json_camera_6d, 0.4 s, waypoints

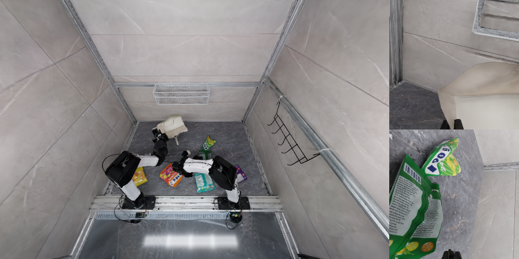R 46 207 839, 52 -28 81, 41 -75 -52, 0. L -268 12 877, -34 -76 56, 93 -36 8, 3. Camera 906, 0 -64 -77
{"right": {"position": [0.046, 0.207, 0.839], "rotation": [-0.752, -0.598, 0.276, 0.406, -0.751, -0.520], "gripper": 0.000}, "left": {"position": [-0.268, 0.012, 0.877], "rotation": [-0.135, -0.546, -0.827, 0.929, -0.359, 0.085], "gripper": 0.003}}

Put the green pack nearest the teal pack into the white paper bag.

{"right": {"position": [0.082, 0.242, 0.871], "rotation": [-0.733, -0.630, 0.258, 0.589, -0.777, -0.222], "gripper": 0.000}, "left": {"position": [-0.268, 0.013, 0.877], "rotation": [-0.135, -0.547, -0.826, 0.930, -0.359, 0.086], "gripper": 0.000}}
